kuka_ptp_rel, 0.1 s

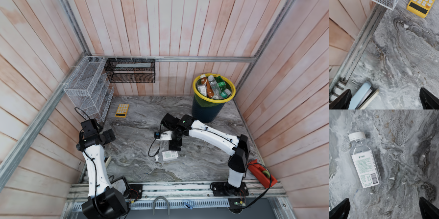R joints 56 109 102 -72 0 -32, 229 26 158, 11 16 -98, 99 -5 11, 90. L joints 28 62 57 -54 1 1, 243 428 181, 48 23 -85, 45 -89 2, 90. Camera -110 87 895, 62 -2 -78, -3 -100 1

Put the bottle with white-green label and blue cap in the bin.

R: PTP_REL {A1 1.20, A2 2.30, A3 1.77, A4 -1.37, A5 -0.19, A6 -0.94}
R: GRIP(90.8)
L: GRIP(90.8)
